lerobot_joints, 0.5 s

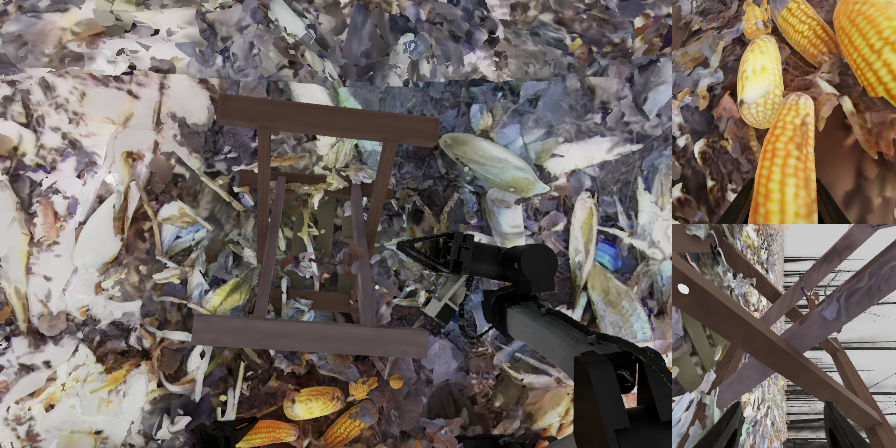R joints 6 122 47 74 -73 -91, 382 -185 125, 18 98 -1, 2 0 100, 57. L joints -80 80 23 11 -4 10, 67 67 45, 19 -68 -71, -98 -9 -17, 40. Camera 356 -3 823, 9 -9 -99, 0 -100 9
{"right_j1.pos": 6.4, "right_j2.pos": 122.4, "right_j3.pos": 46.6, "right_j4.pos": 73.8, "right_j5.pos": -72.9, "right_j6.pos": -90.9, "right_grip.pos": 61, "left_j1.pos": -80.2, "left_j2.pos": 80.0, "left_j3.pos": 23.4, "left_j4.pos": 11.3, "left_j5.pos": -4.1, "left_j6.pos": 9.9, "left_grip.pos": 43}

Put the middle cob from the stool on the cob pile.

{"right_j1.pos": 6.4, "right_j2.pos": 122.4, "right_j3.pos": 46.6, "right_j4.pos": 73.8, "right_j5.pos": -72.9, "right_j6.pos": -90.9, "right_grip.pos": 61, "left_j1.pos": -82.5, "left_j2.pos": 90.9, "left_j3.pos": 19.3, "left_j4.pos": 29.3, "left_j5.pos": -1.6, "left_j6.pos": 12.1, "left_grip.pos": 0}
